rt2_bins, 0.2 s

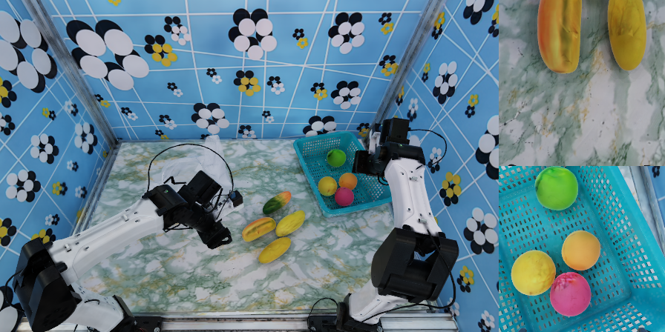R 407 -405 233, 55 -11 -83, -19 -98 0, 61. L 225 37 169, 13 -42 -90, -85 -52 13, 69. Camera -117 -46 879, 63 1 -77, 0 -100 -1

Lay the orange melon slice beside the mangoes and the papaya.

0 128 128 128 128 128 128 89 128 128 128 127 128 128 63
